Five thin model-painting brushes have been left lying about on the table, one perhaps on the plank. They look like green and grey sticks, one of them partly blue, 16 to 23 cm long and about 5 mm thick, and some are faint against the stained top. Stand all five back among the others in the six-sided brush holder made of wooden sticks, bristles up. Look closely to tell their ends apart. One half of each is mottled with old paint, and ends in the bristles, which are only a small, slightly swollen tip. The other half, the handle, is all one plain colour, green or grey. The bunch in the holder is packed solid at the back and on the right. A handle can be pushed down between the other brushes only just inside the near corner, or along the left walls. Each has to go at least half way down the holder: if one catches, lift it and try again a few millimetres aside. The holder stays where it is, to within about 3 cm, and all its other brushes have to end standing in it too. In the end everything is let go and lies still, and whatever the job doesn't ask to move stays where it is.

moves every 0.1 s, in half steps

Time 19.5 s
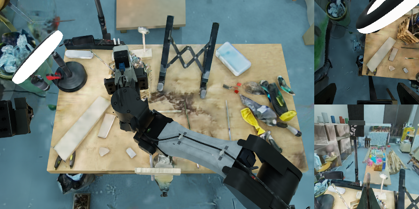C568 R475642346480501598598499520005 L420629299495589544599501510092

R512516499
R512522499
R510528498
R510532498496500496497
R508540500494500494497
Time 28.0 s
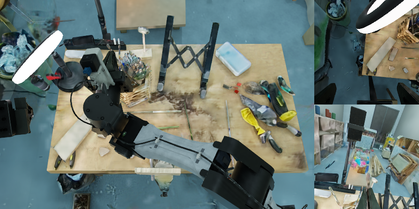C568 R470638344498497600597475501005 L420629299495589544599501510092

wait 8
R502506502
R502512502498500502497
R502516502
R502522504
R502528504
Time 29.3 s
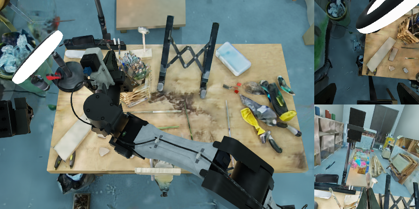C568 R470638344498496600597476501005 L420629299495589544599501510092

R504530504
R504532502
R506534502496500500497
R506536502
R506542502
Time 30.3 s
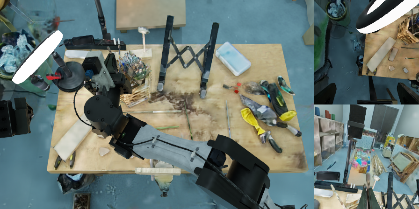C568 R469642344498496600598478501005 L420629299495589544599501510092

R510550502494500498497
R512550503494500500497
R510546502494500500497
R510548502492500500497
R510550502492500500497
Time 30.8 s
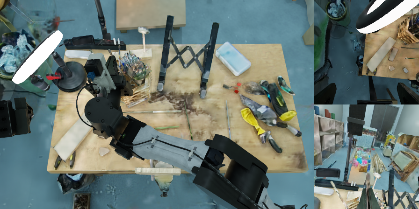C568 R469644344499497600598480501005 L420629299495589544599501510092

R510550502492500500497
R510554504492500500497
R512556505492500500497
R512556505492500500497
R512556507492500500497
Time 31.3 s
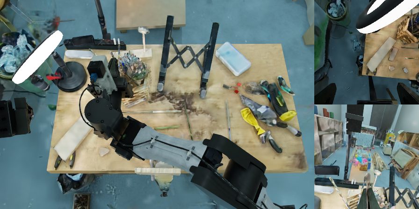C568 R470647344500499600598482500005 L420629299495589544599501510092

R514554507492500500497
R514552507492498500497
R514554507492498500497
R514554509492498500497
R514552509492498498497
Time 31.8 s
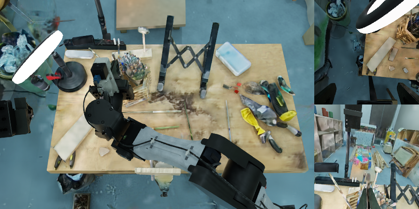C568 R471650344500500600599484499005 L420629299495589544599501510092

R514554509492498498497
R514554507492498500497
R514552507492498500497
R514552509494498500497
R514554509494498500497
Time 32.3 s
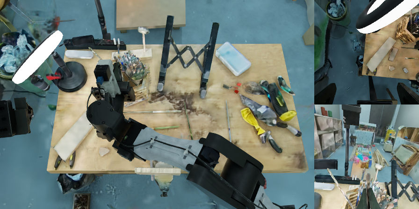C568 R471653344501501600599486499005 L420629299495589544599501510092

R514552509494498500497
R514546507494496498497
R512536505494496498497
R512532507494498498497
R512530507496498498497
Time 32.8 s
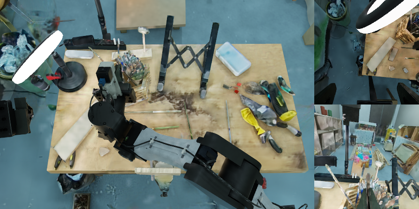C568 R472656345501501600599487499005 L420629299495589544599501510092

R512530507
R512530507494498498497
R512530507494498496497
R512530507494498498497
R512530505496498498497
R512530505496498498497
R512530507494498496497
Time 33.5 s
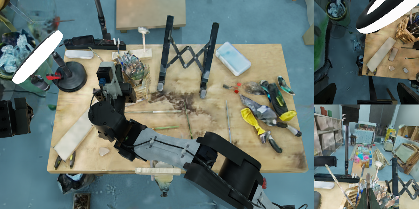C568 R472656345501501600599488499005 L420629299495589544599501510092

R512530505494498496497
R512530505494498496497
R512530505494498496497
R512530505494498496497
R512530505494498496497
R512530505494498496497
R510524506
R508514506
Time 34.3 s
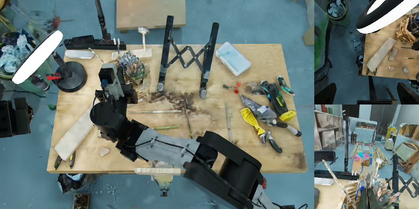C568 R472659345500503600599487501005 L420629299495589544599501510092

R506506504
R504506502
R506504502
R504506502
R504504502
R506504502
R506504502500500498514
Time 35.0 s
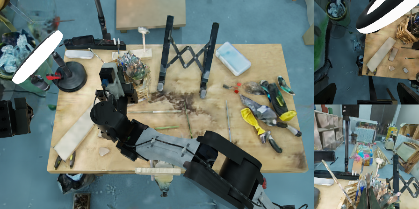C568 R472659345499503600599487501006 L420629299495589544599501510092

R506504500500500498511
R506504502500500498507
R506500502
R506500502
R506500502
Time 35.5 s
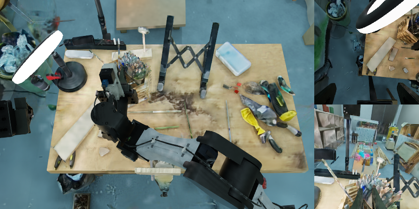C568 R472660345499504600599486502015 L420629299495589544599501510092

R506498502
R506498502
R504490496
R503482488
R499464472 L506500494500496498460
R496444458 L513502489500494498460
R506404450502500504500 L523506477500486494463
R511366442502496510500 L536510466500480492481
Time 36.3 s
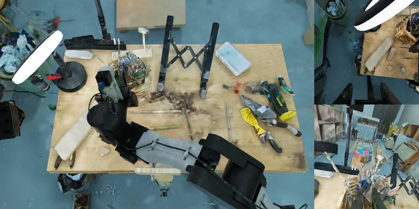C568 R472659342498508600598479504015 L423630297496589544599499513039

R540338466499486516500 L546518460499470488491
R566334493497478520500 L550526460497464484500
R586360510491468520521 L557542469491454480500
R601390527485464517521 L561554477487448475500
R601424521481460517511 L562564491483444475500
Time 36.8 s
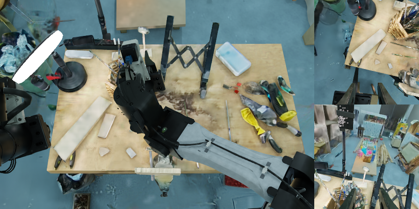C568 R490636343486518598597483516035 L437637291499592539595488529034

R594442508479456517500 L562568503481440475500
R588460496477454517500 L561572515479438477500
R589470490475454517500 L561582523475436479500
R587482490477456515500 L561590529473434481500
R584490492477458513500 L561592531473432481500
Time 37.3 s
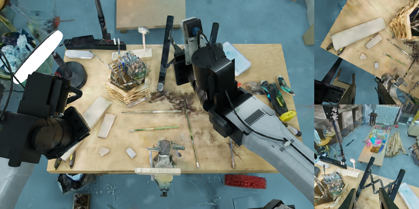C568 R516634347469536588594496535036 L451652295503597524578483560034

R584498494479458511500 L561592533475430479500
R584500496484458507500 L563590533475430479500
R583496490488458509500 L567588531473430475500
R579490482490456510500 L571586529473432473500
R569480475495458512500 L573584527471432473500
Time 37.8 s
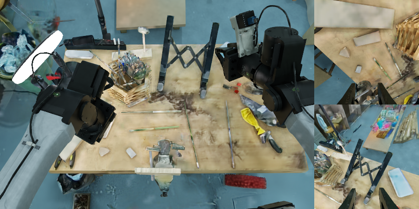C568 R541643348456552573588511545036 L464670304509599513546485587034

R559466477501458512500 L573582523471434473500
R545458482507462512500 L569576517473438475500
R539458488510466510500 L565568515475442477500
R526468493512470509500 L558562507475450481500
R522472497512474507500 L550560502477456483500
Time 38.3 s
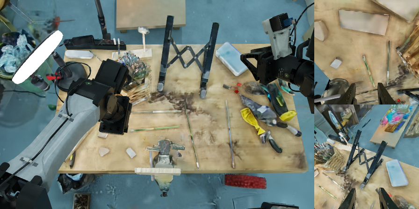C568 R555645345443553563581522554036 L476684310520598505512493599034

R510470500514478505500 L540552500481466487500
R504466502516482503500 L532548495482474489500
R494462502516486501500 L521542489486484493500
R492464502514488499500 L515536485488490497500
R492464504514490499500 L511524484490494498500
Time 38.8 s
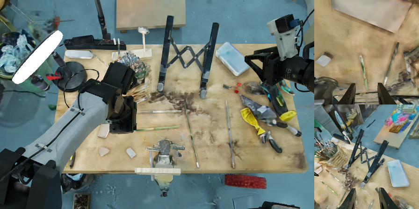C568 R557645344438551560577524559036 L480690311524597503499497600034

R494466506514492499500 L509518486492496500500
R496468506512492499500 L507516488492498500500
R496468506512494499500 L507516488494498500500
R496468506512494499500 L507516488494500500500
R496468506512494499500 L507516488494500500500
R496468506512494499500 L505516488494500500500
R496468506512494499500 L505516488494500500500
R496468506512494499500 L505516488494500500500
